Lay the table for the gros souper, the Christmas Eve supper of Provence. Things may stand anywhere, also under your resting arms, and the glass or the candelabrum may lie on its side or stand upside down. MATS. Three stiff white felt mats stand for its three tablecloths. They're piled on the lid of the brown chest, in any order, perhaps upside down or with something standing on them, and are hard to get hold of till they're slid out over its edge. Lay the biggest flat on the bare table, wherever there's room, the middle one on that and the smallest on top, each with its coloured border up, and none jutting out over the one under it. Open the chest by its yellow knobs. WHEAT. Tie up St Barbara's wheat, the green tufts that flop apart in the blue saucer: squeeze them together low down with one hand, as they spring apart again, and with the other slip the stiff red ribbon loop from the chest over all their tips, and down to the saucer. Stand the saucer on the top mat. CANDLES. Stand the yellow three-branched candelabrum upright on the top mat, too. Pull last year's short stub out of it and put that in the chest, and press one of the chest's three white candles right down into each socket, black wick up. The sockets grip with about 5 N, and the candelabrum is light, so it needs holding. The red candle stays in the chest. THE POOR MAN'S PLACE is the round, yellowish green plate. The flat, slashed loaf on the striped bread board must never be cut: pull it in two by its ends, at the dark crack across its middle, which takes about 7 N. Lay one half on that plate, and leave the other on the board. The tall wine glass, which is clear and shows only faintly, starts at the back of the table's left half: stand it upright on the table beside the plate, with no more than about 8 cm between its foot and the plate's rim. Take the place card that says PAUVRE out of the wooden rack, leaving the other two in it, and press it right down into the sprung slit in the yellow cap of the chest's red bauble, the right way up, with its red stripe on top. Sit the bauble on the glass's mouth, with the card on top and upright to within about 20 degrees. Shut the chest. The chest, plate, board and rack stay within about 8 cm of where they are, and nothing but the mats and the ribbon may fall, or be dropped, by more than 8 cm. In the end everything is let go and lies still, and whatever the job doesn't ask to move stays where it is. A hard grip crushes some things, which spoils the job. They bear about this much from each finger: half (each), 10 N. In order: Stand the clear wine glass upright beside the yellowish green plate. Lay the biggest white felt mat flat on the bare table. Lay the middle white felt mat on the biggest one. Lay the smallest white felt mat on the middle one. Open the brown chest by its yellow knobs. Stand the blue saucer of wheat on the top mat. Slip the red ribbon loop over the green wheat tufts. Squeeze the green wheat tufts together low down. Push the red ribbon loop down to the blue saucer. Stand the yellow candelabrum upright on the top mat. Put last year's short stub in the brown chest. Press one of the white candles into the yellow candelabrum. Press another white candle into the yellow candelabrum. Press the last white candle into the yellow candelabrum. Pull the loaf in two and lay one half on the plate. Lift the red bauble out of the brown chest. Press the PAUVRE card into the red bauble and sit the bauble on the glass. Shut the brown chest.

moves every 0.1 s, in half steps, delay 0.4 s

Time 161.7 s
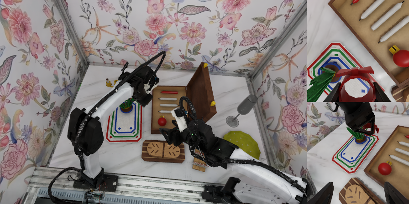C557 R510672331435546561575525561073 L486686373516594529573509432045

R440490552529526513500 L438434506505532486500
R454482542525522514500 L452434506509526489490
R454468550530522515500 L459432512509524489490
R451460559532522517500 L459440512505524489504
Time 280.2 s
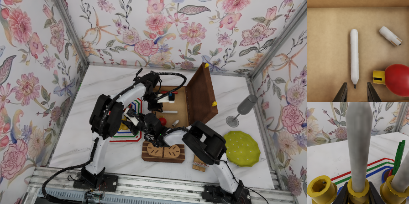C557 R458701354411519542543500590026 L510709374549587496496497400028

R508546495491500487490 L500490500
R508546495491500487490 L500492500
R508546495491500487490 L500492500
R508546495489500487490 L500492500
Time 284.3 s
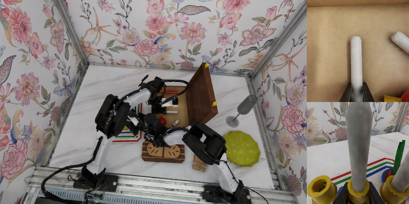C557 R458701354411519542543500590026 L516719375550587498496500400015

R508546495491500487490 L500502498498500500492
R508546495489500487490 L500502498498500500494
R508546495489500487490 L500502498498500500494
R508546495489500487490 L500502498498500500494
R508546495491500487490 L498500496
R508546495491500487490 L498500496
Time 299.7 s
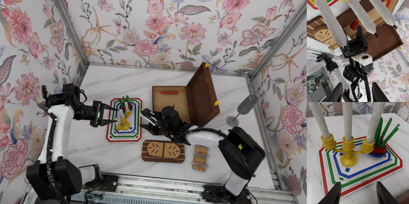C557 R486697349421547539538488592051 L459664338582554521514447584042

R561394510527482485506 L529492509542514516505
R565400506525482484500 L531492509542516516500
R565402490523486484505 L537492507546518516500
R564404472521488484505 L541490508550518516500
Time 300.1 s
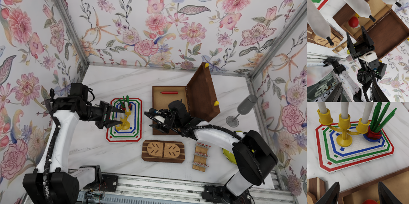C557 R498696350429560536530480593057 L465663337581556519525438575044

R549412467519490488500 L533490511545514514500
R534420455518492494506 L532488515547514512506
R525432441514496499506 L530488517549514510506
R518442430510498501500 L534490515549516510500
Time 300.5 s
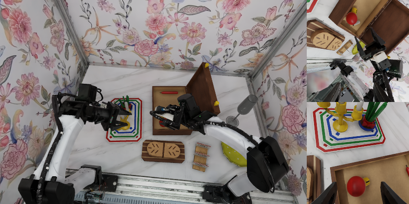C557 R510691350436568535522473594064 L472664334580557516536431563047

R510454417505496506505 L533486513551516507500
R504464413499494512505 L534482515553518507500
R502468415497496516500 L534482517553518507500
R501486422494494521506 L538484517557520507506
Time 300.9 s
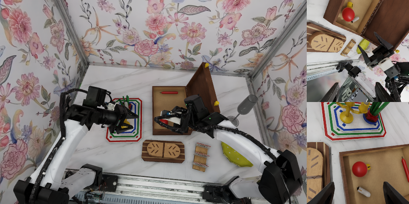C557 R517685343441573535518469593070 L479665332580558514545426549052

R500498430490494525506 L539486514559524505506
R497500446490494525500 L534484517556520503500
R491508467491492529505 L530480519554518501500
R486512483491492535505 L530480521554518501500
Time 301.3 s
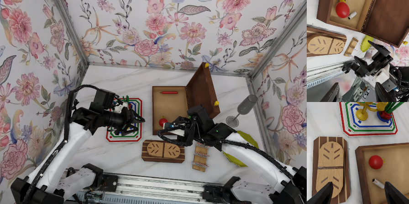C557 R520686328441575531514472595076 L485666329580559512553422534053

R489524489491494535500 L532480519554520499500
R484504497495494533500 L526478522550514497500
R478504504495492535506 L528482522550516497505
R477512508495492539506 L532486519554520499505
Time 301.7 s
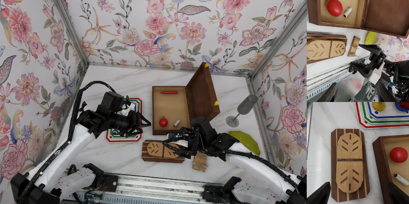C557 R523696318439576522514483598083 L490668327579560510558420517057

R482518506493492537500 L532484517554522497500
R480504506497492534500 L536490517558526497500
R471480513505490534500 L538494519562528496500
R469464517511490531500 L542498516566532496506
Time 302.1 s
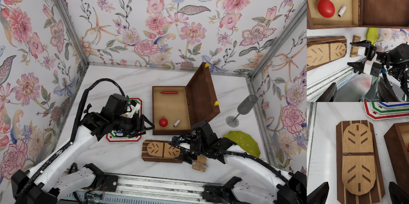C557 R525705316435575515515493599087 L493669326579560509560420503059

R471460515512492525500 L540498518568534496506
R475456512512492521500 L538498521570536494506
R477458512512494519500 L536500521570536492500
R479460510510494517500 L534504521572538491500
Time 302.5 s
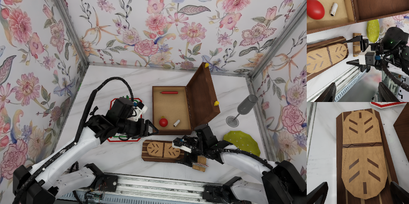C557 R527715314430571508516504599089 L498673323580560506560422480063

R481460510510494517500 L532504519571538489500
R483464510509494515500 L530506519571540487506
R487470509509496511500 L528506520571540487506
R491478509507498507500 L526508520571542485505
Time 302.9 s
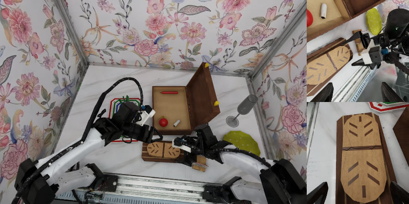C557 R526715315428569508515504599089 L502678321580560502556428458069

R495486507504500504500 L526508516569544484500
R497492506 L522510516569544482500
R499494506 L520510516569544482500
R499496506 L518512518568544480506
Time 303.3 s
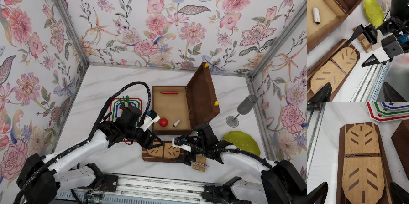C557 R524711315423564508512502599089 L504686320579561499545441433075

R500496504 L516514521568544480506
L508520523564542480506
L506520524559536483500
L508504523549528483500
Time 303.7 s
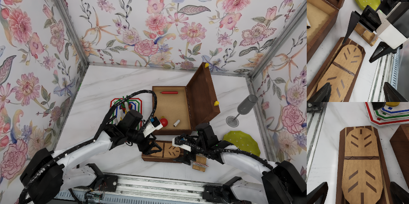C557 R524710316423563509512501599089 L504693318579561495530453417076

L510500523545524484500
L510498525543522482500
L506504524541522484500
L506502522537518485500
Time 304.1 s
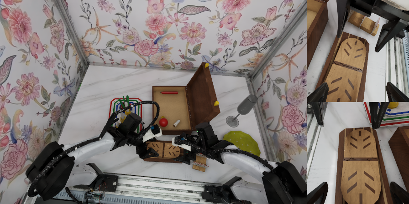C557 R523710316422562509512501599089 L502703317579560489510470405084

L510494523537518485505
L510492523535516485505
L510492523535516485500
L508494521533516485500
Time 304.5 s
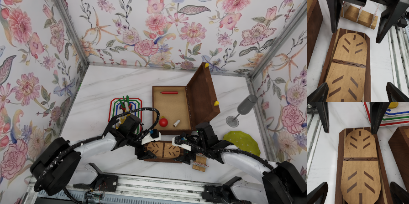C557 R524709316422562509512501599090 L501707316579560487501478403084

L510492521531514485500
L510488523529512487500
L512486523527510487500
L512484523525506488500
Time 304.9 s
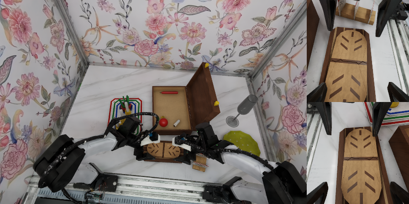C557 R524710316423563509512501599090 L501710316579559486493485401088

L512482523521504488500
L512480523519504488500
L512480523519504488500
L512480523519502488500
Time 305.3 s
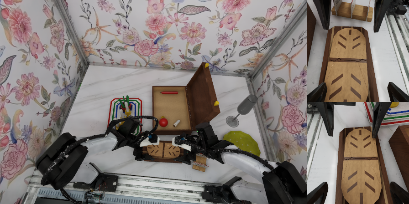C557 R524710316423563509512501599090 L500711316579559484488489401088

L512482521517502490500
L509486515511502493500
L505490510508500495500
L503492508
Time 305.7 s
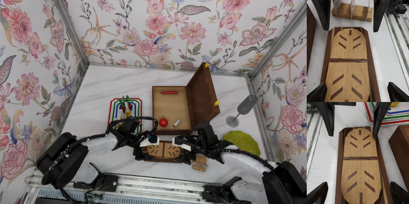C557 R524710316423563509512501599090 L500711316580558485487493401088

L502494504
L502496502
hold
hold
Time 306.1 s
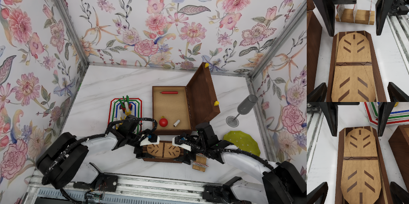C557 R524710316423563509512501599090 L501710318582556488486499401088

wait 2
R496508502 L502504500
R492516503 L504512502
R486528505 L506524501
R484536503 L506536499
R486534499 L502538496
R488532495502498502500 L499536494
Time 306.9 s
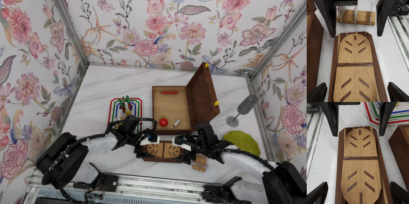C557 R524710316423563509513501599090 L502710319582556488486500401088

R491532493 L501532494
R493536491 L501532494
R493536489 L499534492
R493534489 L499534490
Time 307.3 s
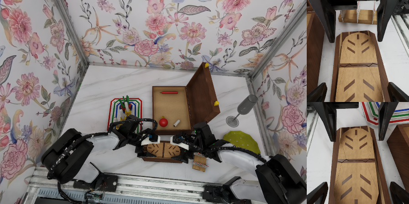C557 R522712318423562511514500599090 L503712320583555489486501401088

R493536487 L499534490
R497530486 L497530490
R499526486 L497524490
R501522486 L495520490
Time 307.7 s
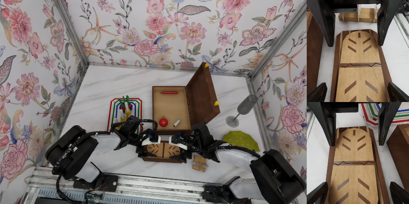C557 R520714319422561511514499599090 L503714321583555489486502401088

R503524484498498498495 L495520488496498504495
R502524482496498496495 L493522489497498506495
R504524482 L493522489497498506500
R503520484 L495518492497498506500
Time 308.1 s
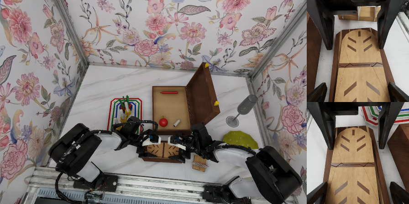C557 R519716320422561512514499599090 L504716321583554489486502401088

R503512492 L496512498
R502504496 L498506500
R500500500500500500495 L498504500500498502495
R500500500502500500495 L498502500500500500495
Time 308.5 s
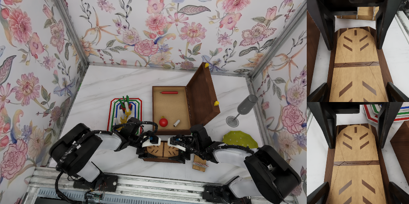C557 R519718319422562511513500599086 L504717320583555489486501401084

hold
hold
hold
hold
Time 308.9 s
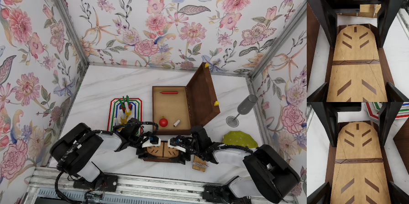C557 R519719318422562510513500599083 L503718320582556489487500401081

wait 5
R500498500500500500495 L502498498500502500495
R500498500500500500495 L502498498500502500495
R500498500500500500495
hold
hold
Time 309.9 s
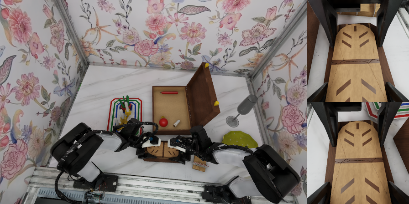C557 R520719318423562510513500599081 L503719319582556489487500401080

hold
hold
hold
hold
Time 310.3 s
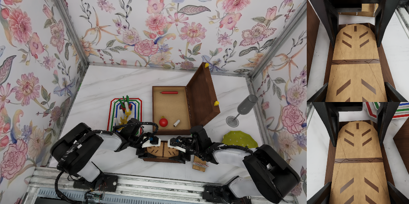C557 R520719318423562511513500599075 L503719319582556489487500401076

hold
hold
hold
hold
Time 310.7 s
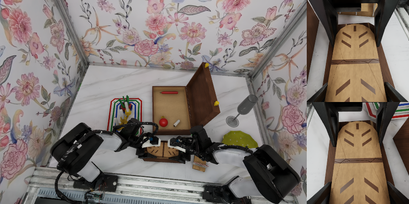C557 R520719318423562511513499599075 L503719319582556489487500401076

R500500500500500500495 L500500500500500500495
R500500500500500500495 L500500502500500500495
hold
hold
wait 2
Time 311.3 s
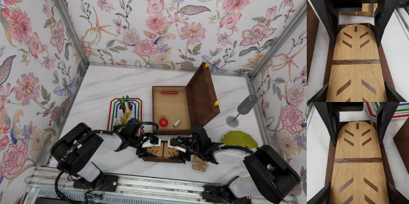C557 R520719318423562510513500599072 L503718319582556489487500401073

L500500500500500500495
L500500500500500500495
hold
L500500500500500500509
hold
R500500500500500502495
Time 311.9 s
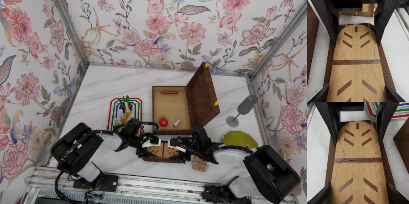C557 R520719318423563510513500599072 L503718319582556489486500401072

R500500500500500502495
R500500500500500500495
R500500500500500502509
hold
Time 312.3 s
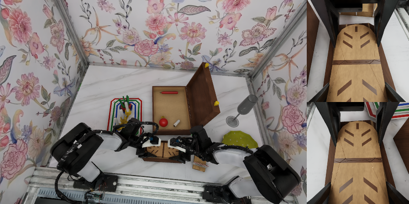C557 R520719318423563510513500599072 L503718319582556489486500401072

hold
hold
hold
hold
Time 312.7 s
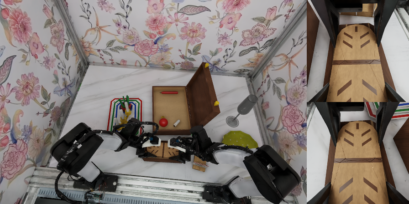C557 R520719318423562510513500599072 L503718319582556489486500401072

hold
hold
hold
hold
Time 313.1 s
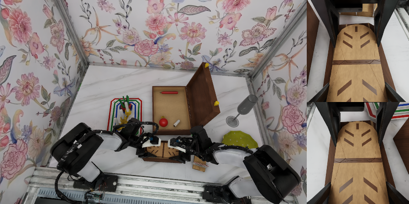C557 R520719318422562511513499599072 L503718319582556489486500401072

R498494498 L500494500
R498488498 L500488500
R502482500 L500480500
R504474500 L498474500
R510474499 L496474500
R516480499 L492480501
R520486498 L490486501
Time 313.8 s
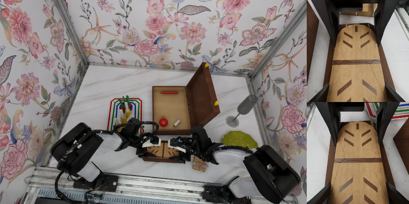C557 R520719318422562511513499599072 L503718319582557488486499401072

R526492498 L484492501
R530496497497500494500 L480498502
R532502497497500492500 L476502502500496504500
R534510495495502488500 L472508501499494506500
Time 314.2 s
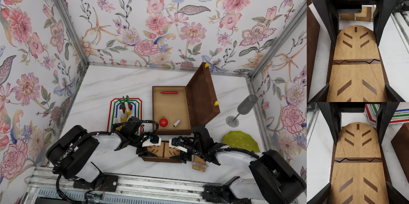C557 R520715317421560511513499599072 L504715319582555487485500401072

R536516495493504487500 L470514501497492508500
R540518496491506485500 L466516501497492510500
R538522497491506485500 L466520503495490512500
R538526497490508483500 L466524503495488514500
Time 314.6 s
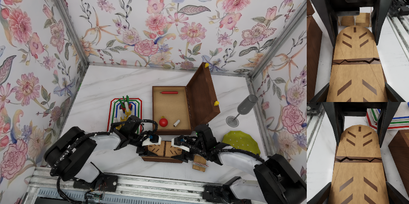C557 R521712317418557510511497599072 L504712319584552486483502402072

R538530497488510481500 L466526503493488515500
R532526497490510483500 L470524505497488514500
R518514496497504488500 L482514502501494508500
R514508499499502492500 L484510501503494506500
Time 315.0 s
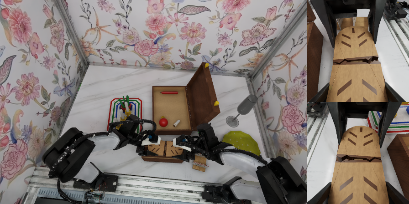C557 R523710317417555509509496600072 L504710319585551486481503402072

R512508499499502492500 L488508501502496504500
R510506499501502494500 L494504503
R508504499
R504502502
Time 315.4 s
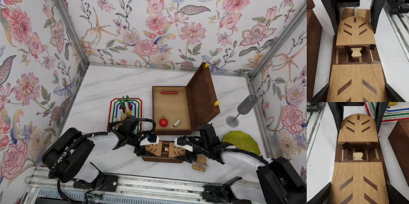C557 R526713316420560509512501599072 L501713319583555487485499401072

R504504500
R502504500
hold
hold
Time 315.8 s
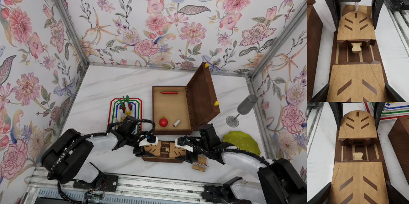C557 R527713316422561510513500599072 L500714319582556489486500401072

hold
R503490492494500497500 L502504500
R509480485488500495500 L502510502
R513456487489506495500 L502518502
R514434497494510497500 L504526502
R528426499496522498500 L504526502500502500500
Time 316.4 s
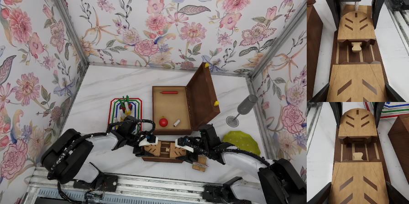C557 R527714316422562510513500599072 L500714319582556489486500401072

R542430498494534499500 L504522502
R559442491492546497500 L504512504
R567448486490550497500 L504508502
R573456485490552497500 L504506500502502498514
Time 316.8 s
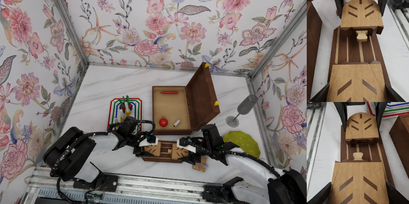C557 R530708314424564511515502599072 L500716320582556489486500401072

R577464483488552497500 L502506500500502498508
R579470485488550499500 L502504498500502498512
R579466489492548499500 L500500496498502500507
R580464497494546501500 L500474496498502500505
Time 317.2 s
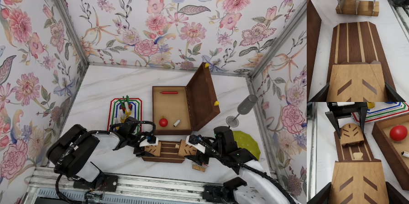C557 R538697313428563529536499593072 L500717320582556489486501401074

R578460501498544500500 L500450496
R579462505502542500500 L502428498
R575464505506536499500 L504420500
R546468502506520501500 L500448496
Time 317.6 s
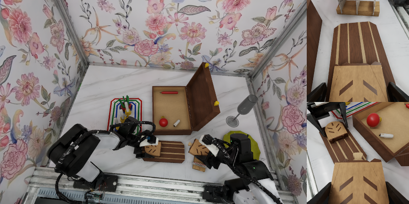C557 R552693312439564546560499580072 L500717320582556489486501401088

R545468508508518501500 L497474490492500503500
R547468514512518499500 L495488490492500503500
R550468518512520499500 L497488494
R556474521512520499500 L502484498
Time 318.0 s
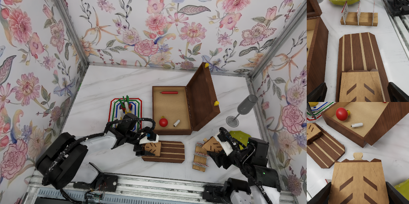C557 R568691314456566561581499558072 L501707321583555490485505401089

R560476525512518499500 L502486500
R567478528514520499500 L504486502
R571482532516520497500 L504486502
R573486533520518494500 L504484504
